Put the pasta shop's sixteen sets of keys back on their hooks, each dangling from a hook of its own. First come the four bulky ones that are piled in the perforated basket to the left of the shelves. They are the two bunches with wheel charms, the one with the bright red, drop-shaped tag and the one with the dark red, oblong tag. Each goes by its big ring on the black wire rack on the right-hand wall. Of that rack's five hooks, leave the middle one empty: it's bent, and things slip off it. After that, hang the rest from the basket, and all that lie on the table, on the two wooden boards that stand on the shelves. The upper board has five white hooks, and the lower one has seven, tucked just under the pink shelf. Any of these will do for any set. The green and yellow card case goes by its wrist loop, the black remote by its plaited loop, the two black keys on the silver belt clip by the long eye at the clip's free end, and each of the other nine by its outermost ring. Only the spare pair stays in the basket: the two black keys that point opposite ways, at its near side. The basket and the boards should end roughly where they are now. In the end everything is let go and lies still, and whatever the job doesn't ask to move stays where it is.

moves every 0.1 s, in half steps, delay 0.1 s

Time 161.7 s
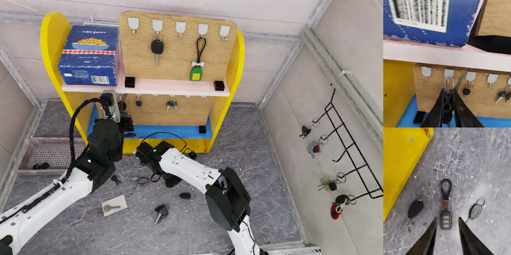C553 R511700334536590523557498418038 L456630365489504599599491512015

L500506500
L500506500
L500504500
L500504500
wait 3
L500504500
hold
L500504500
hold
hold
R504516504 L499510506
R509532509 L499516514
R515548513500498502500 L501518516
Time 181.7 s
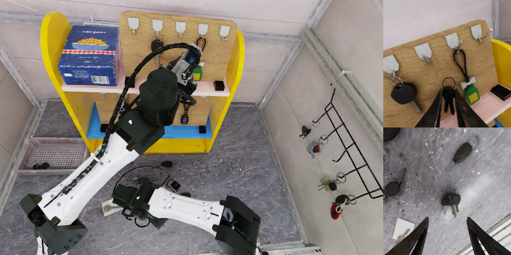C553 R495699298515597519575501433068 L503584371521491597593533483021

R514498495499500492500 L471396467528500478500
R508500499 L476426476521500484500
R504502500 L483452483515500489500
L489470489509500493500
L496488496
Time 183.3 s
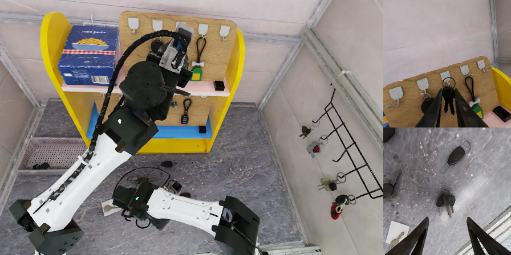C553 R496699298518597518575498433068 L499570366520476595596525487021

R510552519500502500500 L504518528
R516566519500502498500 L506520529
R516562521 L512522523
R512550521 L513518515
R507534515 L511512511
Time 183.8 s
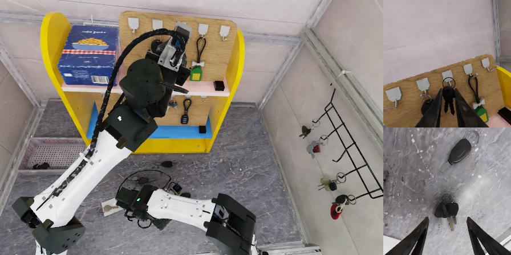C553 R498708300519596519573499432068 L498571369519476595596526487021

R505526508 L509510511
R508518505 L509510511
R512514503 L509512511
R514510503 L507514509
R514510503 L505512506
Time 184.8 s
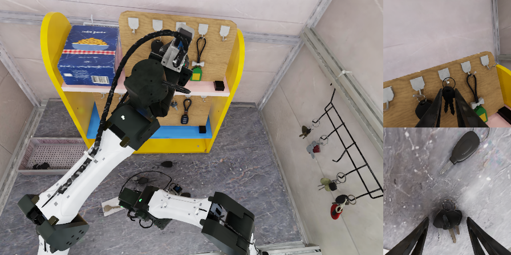C553 R498712301519596519574499433068 L499573371520478595595526486021

hold
hold
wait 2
R500498500500500500495 L498500502
R500498500500500500495 L499502506
R500498500500500500490 L499504510
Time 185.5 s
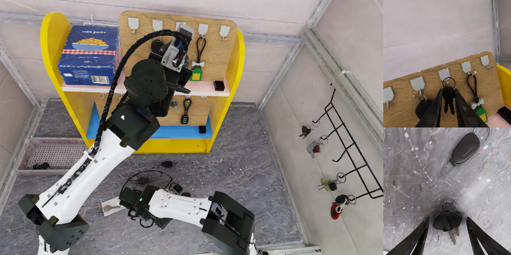C553 R498712301519596519574499433065 L499573371520478595596526486021

R500498500500500500490 L501506512
R500498500500500500490 L503510514
R500498500500500500490 L503512514
R500498500500500500490 L503514516
R500498500500500500490 L504516518
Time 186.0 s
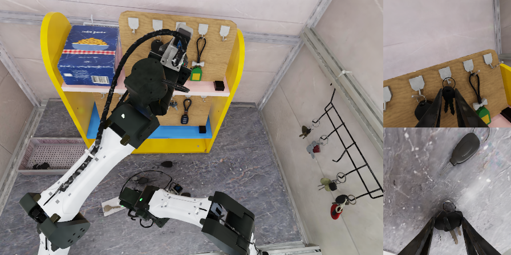C553 R498712301519596519574499433048 L498574373519478596596526487021

R500500500500500500490 L506522519
R498498500500500500495 L508528519
R498500500498500500495 L511526515
R498500500498500500495 L507516509
R498500500498500500505 L504504502
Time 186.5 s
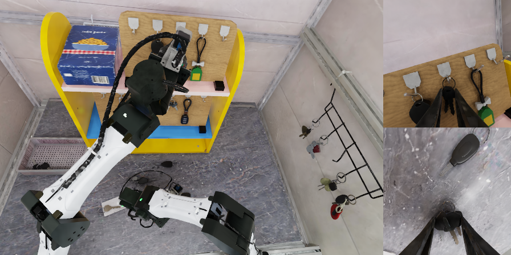C553 R499712301519596519574499433047 L499577375520479596595527486021

L504504502
L504504502
L504504502
L502504502
R496500498 L502504502
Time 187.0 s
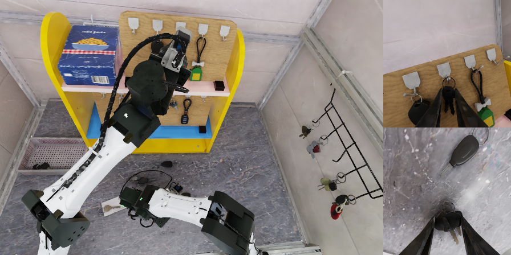C553 R499712301519596519574498433047 L499577375520478596596526487021

R496500498
L498496498
L498496498
hold
hold
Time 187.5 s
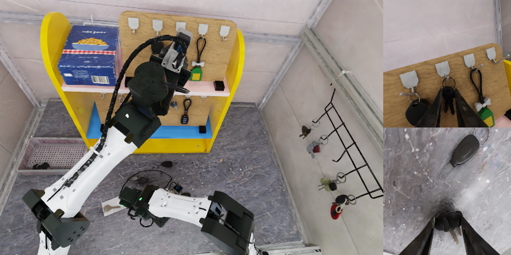C553 R499712301519596519574498433047 L499577375520477595596526486021

L498498498500500500515
L500498498500500500515
L498498500500500500510
hold
hold
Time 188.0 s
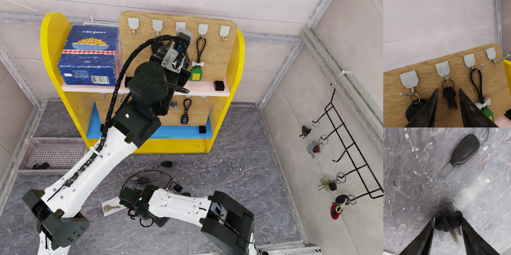C553 R499712301519596518574498433047 L499577375520477595596526486035

hold
R490462503505500514500 L497502488
R479424508510500525500 L494504475
R472392518517496538500 L488508449
R472370528522494544500 L481492424
R476376570532476543500 L459504418499506510500
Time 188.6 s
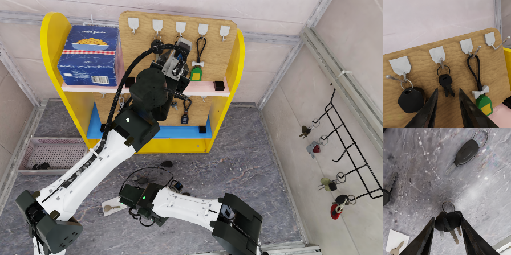C553 R496703302509597522574508433047 L499585374521483596594529485035

R482396611543460540500 L446520425494510524500
R494412640554450529500 L433562442481518538500
R497412650564444522500 L429600458469524552500
R499398648575444515500 L439642463457530554500
R503386647584448509500 L456666456451534554500
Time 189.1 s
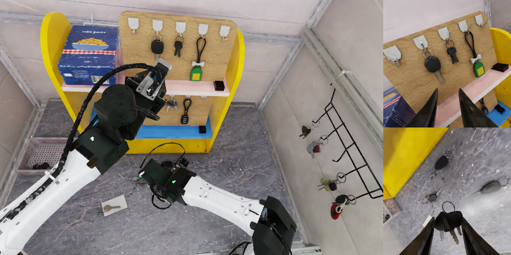C553 R496686324481589541583537459047 L484597361531500595586543472035

R518372642590454502500 L478682452446538547500
R528364639593460496500 L492686451444540541500
R543346628595470490500 L506686458445540535500
R554328619599476489500 L515686461443538529500
R567314602602482483500 L527684470444536525507
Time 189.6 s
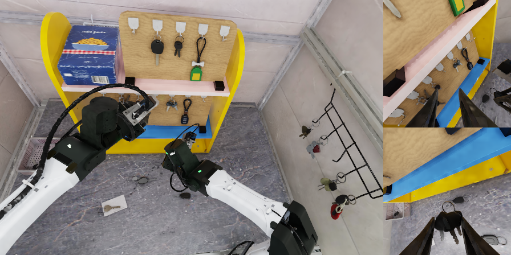C553 R505671346471567568591541497047 L479630354545539580566546440035

R578306591602488479500 L538688481444534521507
R586304576601496475500 L545700490444532519507
R589308562597502472500 L547702492444530519500
R584326547588508476500 L547692488446528515505
R579342539580510477500 L547680486449526514500
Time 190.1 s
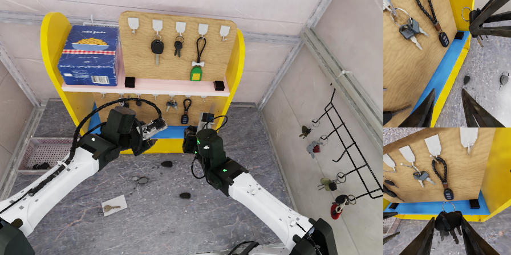C553 R521648360476535590596520518047 L486665353552567553550527418046

R557376541565510486500 L546660482455524510505
R540404546555508491500 L546644480459524508500
R520428544542506500500 L540622475465522505500
R506452543532504503500 L537608471467520505500
R500454526528502506500 L529580468474516504500
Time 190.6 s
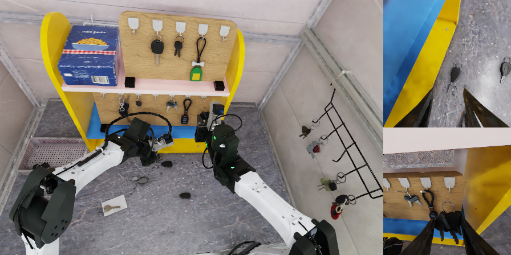C553 R528642369482521596598505517047 L492695352552581528541505409051

R501440514527500510500 L525558472480514502500
R504424504529500513500 L518534475486512503500
R504424502529500515500 L514520481492510501500
R504426502527500512500 L512514483494510503500
R504428502527500512500 L510512483494508503500
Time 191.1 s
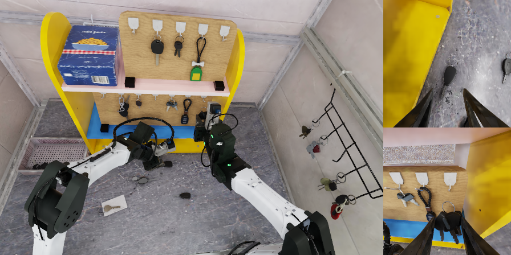C553 R528643371482520596598504518046 L493701350553582522539500408051

R504432500525500512500 L510512483494508503500
R502440500523500512500 L510512483494508503500
R502448498519500510500 L507514485494506503500
R502460496513500507500 L503512488494504501500
R502476496508500505500 L499510492
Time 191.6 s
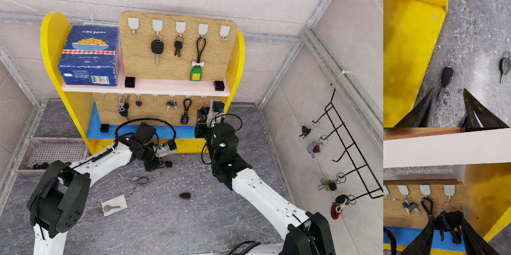C553 R528636371481510598598506518046 L495702349552583519536499407051

R502490498
R500502502
R500508502
R500508502
R500508502
R498508502
R498508502
R498508502
R498508502
R498508502
R495512508 L516504519506494499500
R495518516 L531510539510488497500
